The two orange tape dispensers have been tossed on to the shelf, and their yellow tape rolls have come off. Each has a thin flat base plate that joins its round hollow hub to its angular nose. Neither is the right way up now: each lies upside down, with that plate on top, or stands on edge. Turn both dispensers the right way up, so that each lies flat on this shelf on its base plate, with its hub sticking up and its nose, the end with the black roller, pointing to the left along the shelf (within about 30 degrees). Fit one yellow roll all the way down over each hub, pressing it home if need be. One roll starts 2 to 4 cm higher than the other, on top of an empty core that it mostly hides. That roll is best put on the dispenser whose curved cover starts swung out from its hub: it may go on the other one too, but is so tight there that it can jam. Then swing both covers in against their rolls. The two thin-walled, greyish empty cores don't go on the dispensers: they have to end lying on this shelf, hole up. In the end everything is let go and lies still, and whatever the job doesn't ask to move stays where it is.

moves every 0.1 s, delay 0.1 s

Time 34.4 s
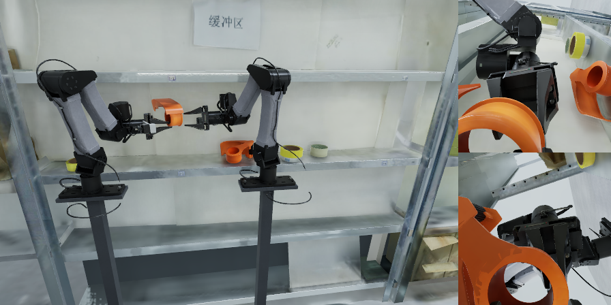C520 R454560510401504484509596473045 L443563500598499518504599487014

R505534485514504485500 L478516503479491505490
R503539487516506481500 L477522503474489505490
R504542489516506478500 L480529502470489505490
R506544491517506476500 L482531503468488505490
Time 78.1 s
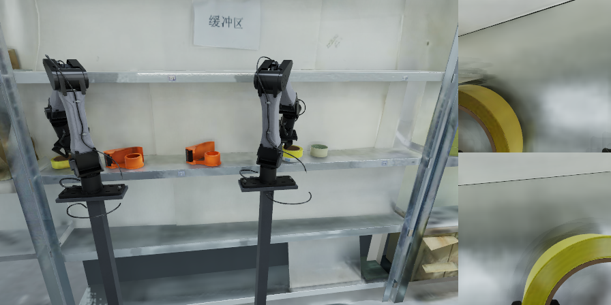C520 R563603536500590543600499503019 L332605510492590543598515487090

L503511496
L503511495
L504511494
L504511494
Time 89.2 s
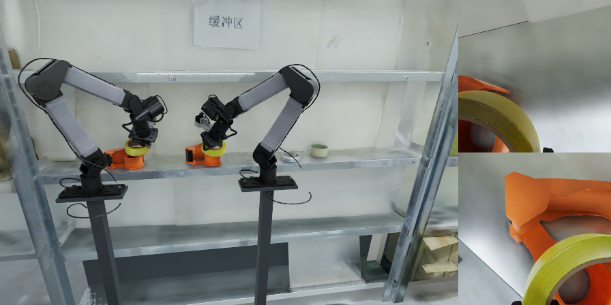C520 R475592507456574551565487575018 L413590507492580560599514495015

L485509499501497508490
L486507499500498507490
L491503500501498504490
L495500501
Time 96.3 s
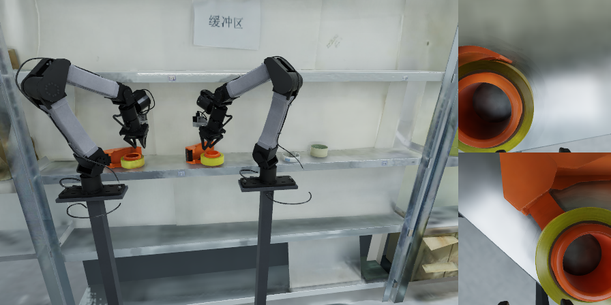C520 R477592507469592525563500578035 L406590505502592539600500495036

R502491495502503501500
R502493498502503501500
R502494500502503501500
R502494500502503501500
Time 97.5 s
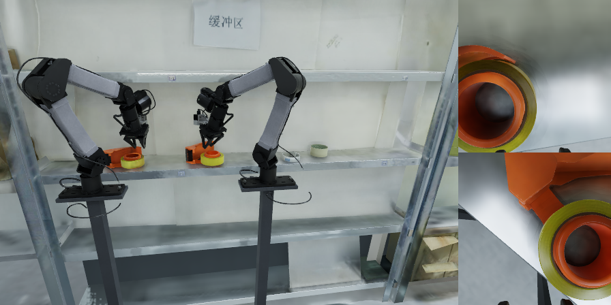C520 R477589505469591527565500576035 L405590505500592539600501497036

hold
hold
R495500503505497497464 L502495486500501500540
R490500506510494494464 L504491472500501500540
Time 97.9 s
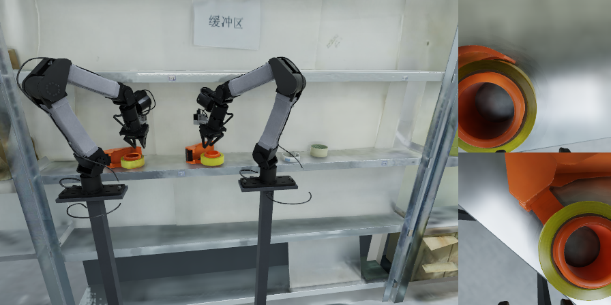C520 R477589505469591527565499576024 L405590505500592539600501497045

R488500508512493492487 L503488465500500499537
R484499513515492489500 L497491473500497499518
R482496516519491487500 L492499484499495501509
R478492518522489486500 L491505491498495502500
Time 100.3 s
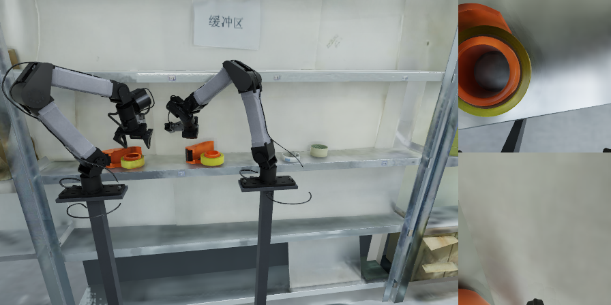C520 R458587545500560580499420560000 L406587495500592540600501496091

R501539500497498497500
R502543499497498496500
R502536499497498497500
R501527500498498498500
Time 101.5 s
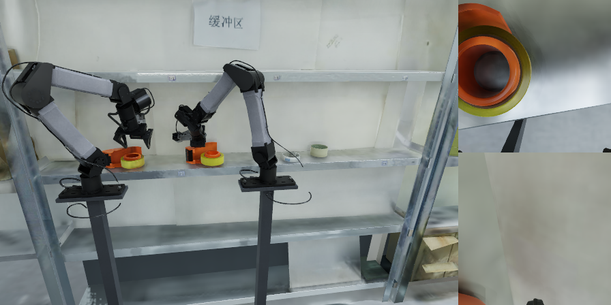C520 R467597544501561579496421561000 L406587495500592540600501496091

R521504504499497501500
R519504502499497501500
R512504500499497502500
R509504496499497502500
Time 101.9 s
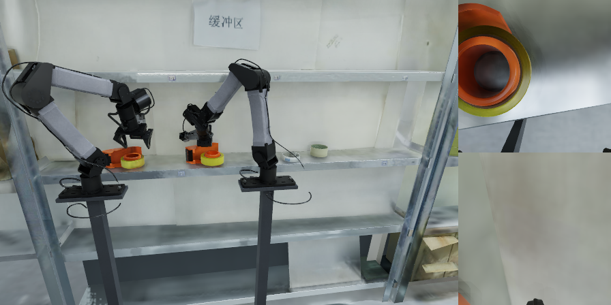C520 R474597545502562579496421562000 L406587495500592540600501496091

R508504494500497502500
R509504492
R507505494
R505504494
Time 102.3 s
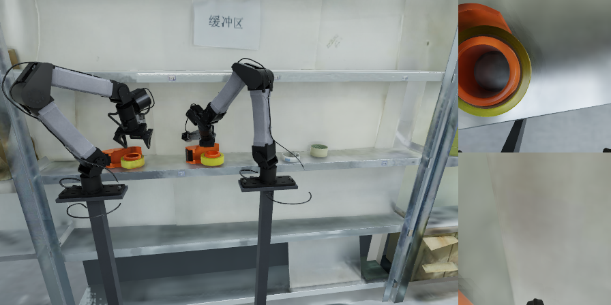C520 R477597544501561579496421561000 L406587495500592540600501496091

R506505494
R508505492
R508505492
R506505494
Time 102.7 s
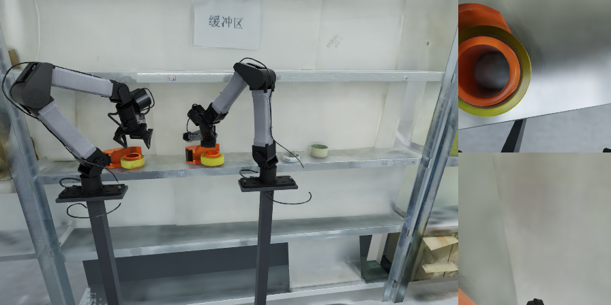C520 R479597543501561579496421561000 L406587495500592540600501496091

R504505496
R503505497
R503505497
R503505497
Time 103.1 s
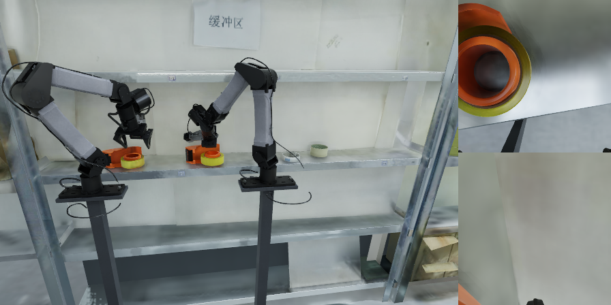C520 R479597542500561579497421561000 L406587495500592540600501496091

R502505497
R501504498
R500504499
R500503499
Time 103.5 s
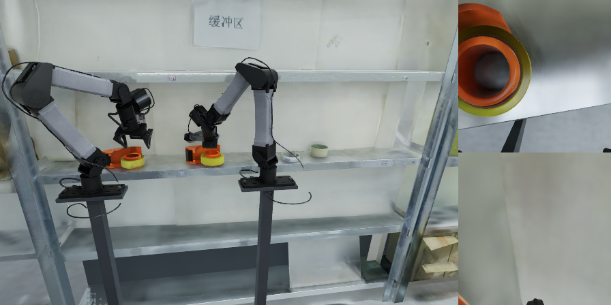C520 R480598542499561579496421561000 L406587495500592540600501496091

R500502499
R500502499
R500502499
R500502499
R500502499
R500502499
R500502499
R500502499
R500502499
R500502499
R500502499
R500502499
R500502499
R500502499
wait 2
R500484503
R500468507
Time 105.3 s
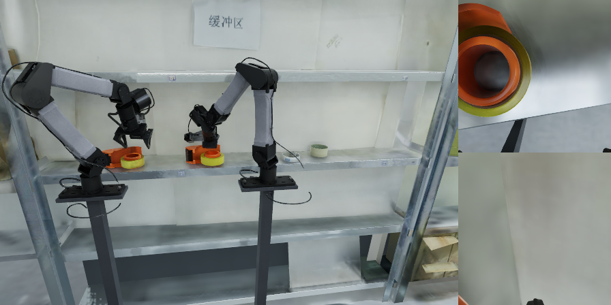C520 R479598542499561579496421561000 L406587495500592540600501496091

R500468507
R499470509
R501479508504502499500
R502484507504502499500
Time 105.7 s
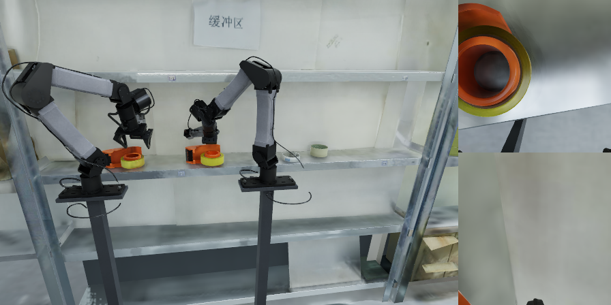C520 R479594541497565576495424565000 L406587495500592540600501496091

R500469494507502500540
R499454480509501502540
R501443467511501503540
R505443459512502504540
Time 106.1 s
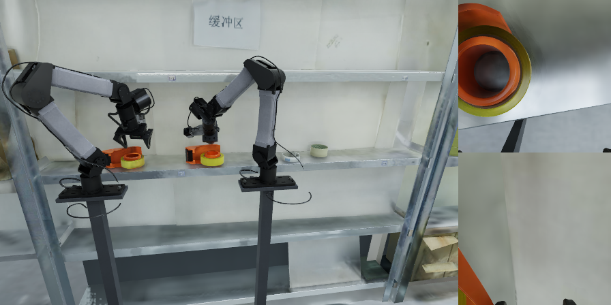C520 R478589536494564576492423564043 L406587495500592540600501496091

R511454461509505502540
R514465468507507501525
R514472475506508500509
R514476482506508501500
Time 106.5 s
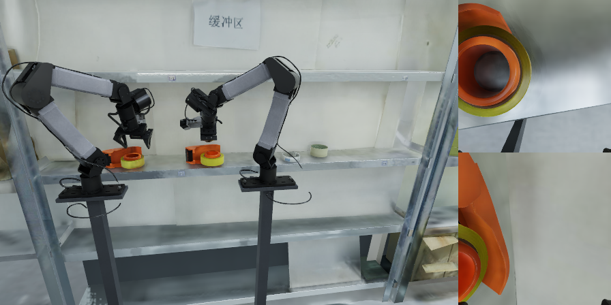C520 R478577522489561578492421561090 L406587495500592540600501496091

R509479487504508502500
R504480490502509504500
R500481493501508504500
R499485494501507504500
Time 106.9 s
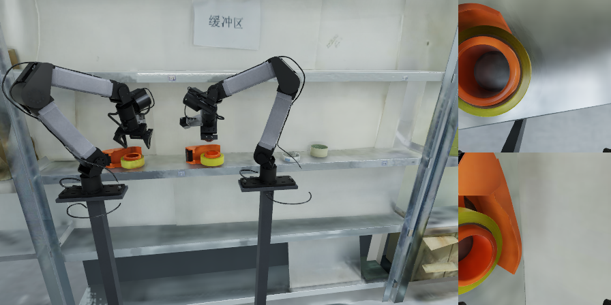C520 R478574515489563577496423563091 L406587495500592540600501496091

R500491495501506502500
R499494495500506501500
R496494495500505501500
R495493495500505502500
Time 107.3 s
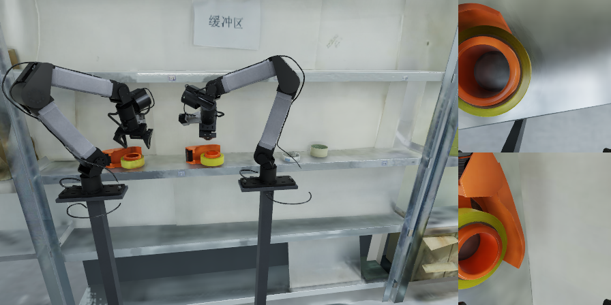C520 R478573513491565575498424565091 L406587495500592540600501496091

R495494496500504502500
R497494499501503501500
R498495501502503501500
R498495502503503500500
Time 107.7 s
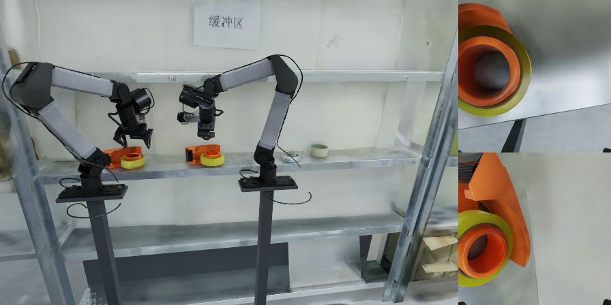C520 R478572511491567574500426567091 L406587495500592540600501496091

R497494502503502500500
R497494502503502500500
R498494503503502501500
R500495503504502500500
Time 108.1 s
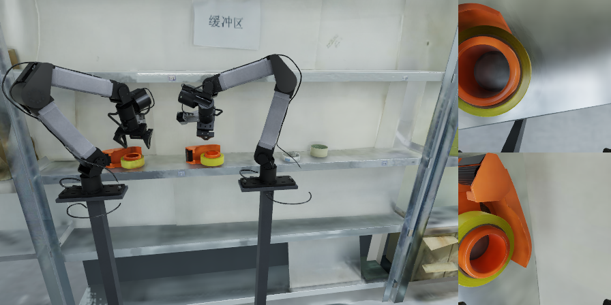C520 R477572511491567574501426568091 L406587495500592540600501496091

R501496503503502500500
R501497503503501499500
R501497503
R501499502
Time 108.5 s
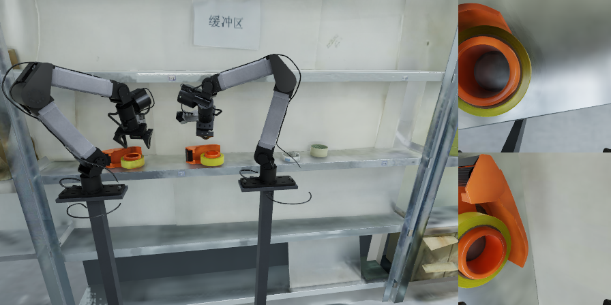C520 R477571511492566575502425566091 L406587495500592540600501496091

hold
hold
hold
hold
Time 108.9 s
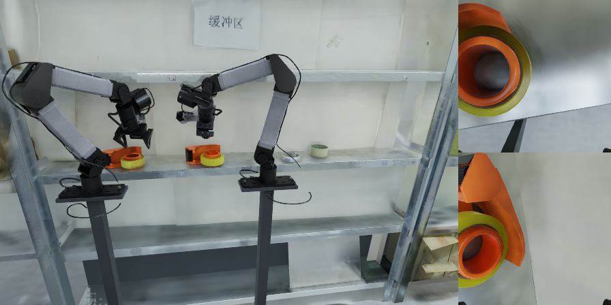C520 R477571512493565576502424565091 L406587495500592540600501496091

hold
hold
hold
hold
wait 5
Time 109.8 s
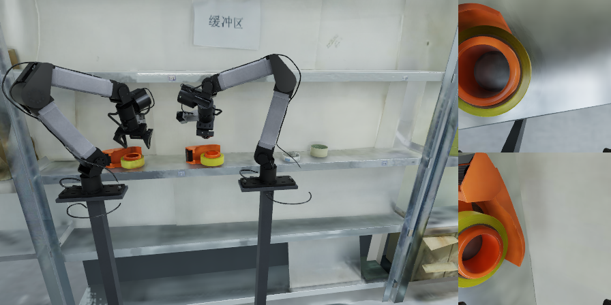C520 R477571512493565576501424565091 L406587495500592540600501496091

done
